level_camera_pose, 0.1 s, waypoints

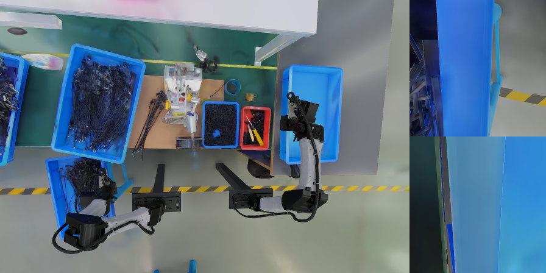R 534 1008 -33, 21 97 11, 98 -21 -1, 12. L -325 1282 -365, -17 98 14, 98 15 12, 11. Camera 1099, 15 98 -10, 99 -15 0
R633752242521597511598479499012 L419820159483598514598515512011

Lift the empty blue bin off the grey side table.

R635747244525596515597475497000 L411815160473595515596526512000
